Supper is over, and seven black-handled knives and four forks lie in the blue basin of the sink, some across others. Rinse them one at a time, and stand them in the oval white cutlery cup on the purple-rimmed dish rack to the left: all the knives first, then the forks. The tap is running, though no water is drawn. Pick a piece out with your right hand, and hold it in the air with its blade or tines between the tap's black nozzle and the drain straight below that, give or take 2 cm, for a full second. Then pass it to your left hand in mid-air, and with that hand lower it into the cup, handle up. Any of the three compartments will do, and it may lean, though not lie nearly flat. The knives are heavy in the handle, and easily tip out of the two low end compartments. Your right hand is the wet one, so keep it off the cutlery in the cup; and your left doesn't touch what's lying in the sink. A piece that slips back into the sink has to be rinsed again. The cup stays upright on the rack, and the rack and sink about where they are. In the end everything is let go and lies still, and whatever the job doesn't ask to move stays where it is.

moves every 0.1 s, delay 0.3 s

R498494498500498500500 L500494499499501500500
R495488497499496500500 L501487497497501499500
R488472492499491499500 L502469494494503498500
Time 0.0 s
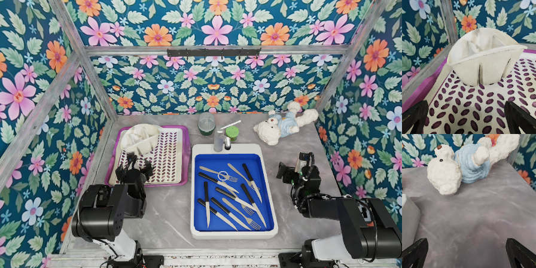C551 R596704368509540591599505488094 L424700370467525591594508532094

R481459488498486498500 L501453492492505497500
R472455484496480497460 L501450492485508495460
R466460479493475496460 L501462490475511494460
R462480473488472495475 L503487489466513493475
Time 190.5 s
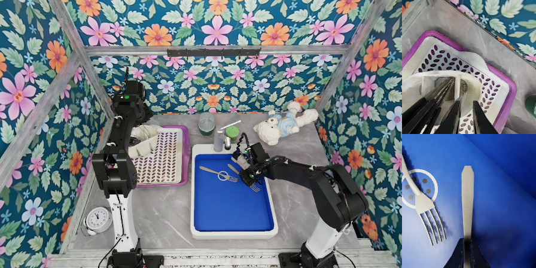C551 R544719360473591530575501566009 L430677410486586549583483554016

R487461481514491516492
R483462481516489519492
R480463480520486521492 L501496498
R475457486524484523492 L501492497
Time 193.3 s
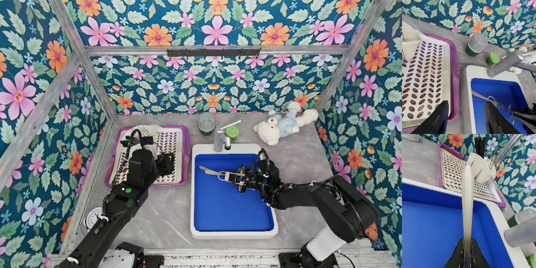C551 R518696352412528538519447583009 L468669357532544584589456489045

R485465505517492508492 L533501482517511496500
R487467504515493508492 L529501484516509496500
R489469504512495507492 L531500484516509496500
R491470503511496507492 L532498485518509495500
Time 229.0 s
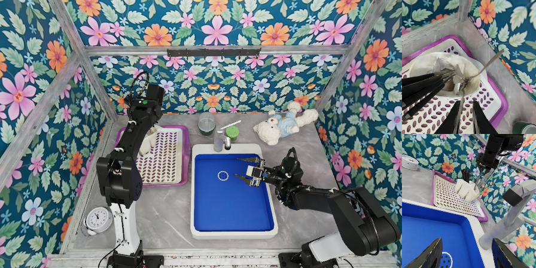C551 R530679351407507535526446580060 L437670402458575551558479579016

L508447455502498501505
L503459464502497502500
L499473470500497502500
L497484480500498502500
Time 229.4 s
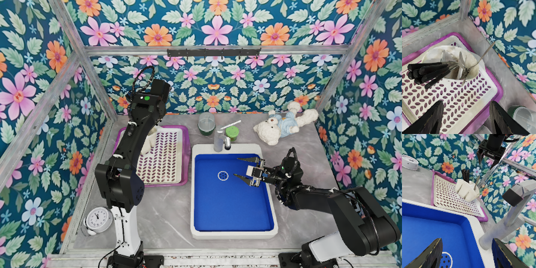C551 R530679351407507535526446580060 L443657394459576551559480578058

L496487486
L496488490
L497487491
L497487491503499501500
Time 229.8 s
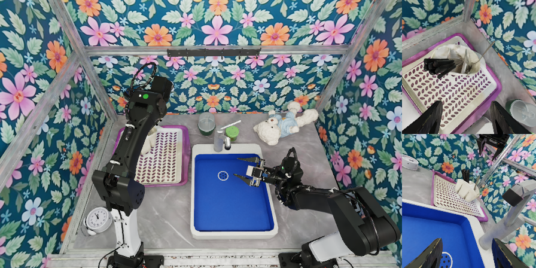C551 R530679351407507535526446580060 L444651388458576550559481579059

L497487492503499501500
L498488493
L498493495
L499499498
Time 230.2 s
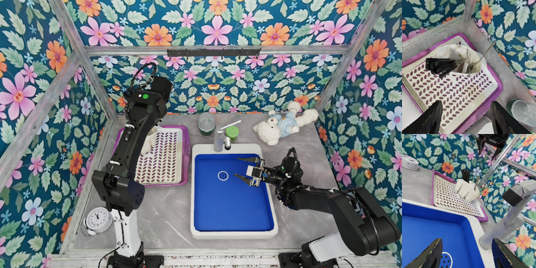C551 R530679351407507535526446580060 L444651387458576550558481579060

L500503500
L500504501
L501503501
L501502501
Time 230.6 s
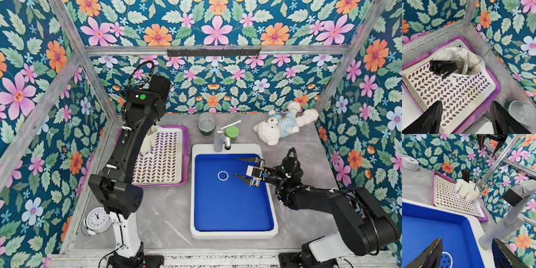C551 R530679351407507535526446580060 L443647385457574552558479579059

L501503501
L500502501
L500502501
hold
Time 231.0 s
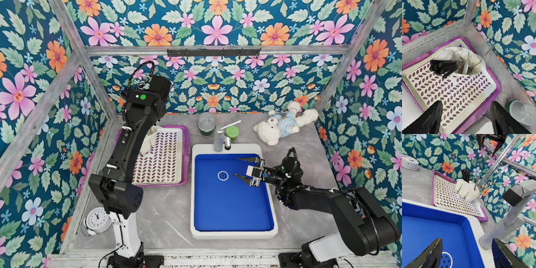C551 R530679351407507535526446580060 L444648385457574551558479579060

hold
hold
hold
hold
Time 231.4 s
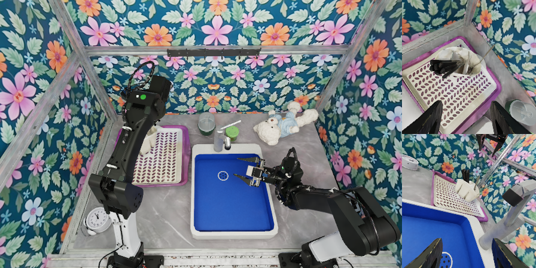C551 R530679351407507535526446580060 L444648385457574551558479579060

hold
hold
hold
hold
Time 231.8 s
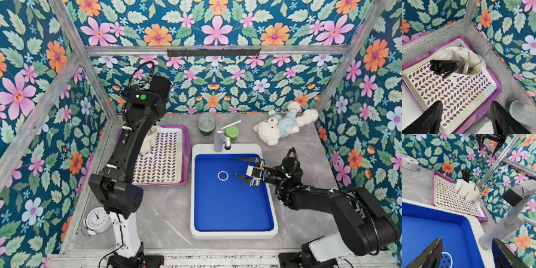C551 R530679351407507535526446580060 L444648385457574551558479579059

done
